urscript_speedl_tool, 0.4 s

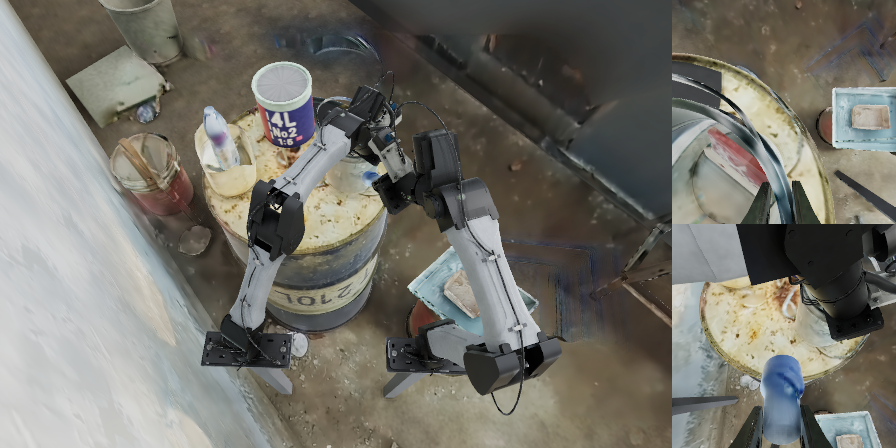R 89 673 456, -46 68 57, 78 1 62, 25. L 105 823 655, 40 83 38, 71 -1 -70, 16. Camera 1861, 0 88 47, 100 0 0

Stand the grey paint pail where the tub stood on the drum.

speedl(in_tool([0.000, 0.000, 0.000, 0.00, 0.00, 0.00]), a=5) # right
rq_move(255) # right
speedl(in_tool([0.003, 0.000, 0.000, 0.00, -0.01, 0.00]), a=5) # left
rq_move(255) # left
